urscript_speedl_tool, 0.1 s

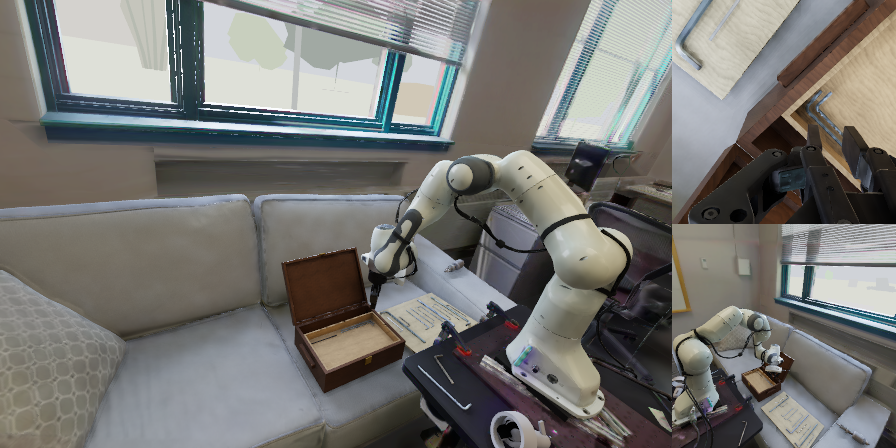R 286 833 1042, 7 99 -7, -28 -4 -96, 20. Camera 991, 7 43 90, 99 -16 0

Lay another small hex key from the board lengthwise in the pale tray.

speedl(in_tool([0.147, -0.249, 0.037, -0.06, -0.02, 0.99]), a=5)
rq_move(196)
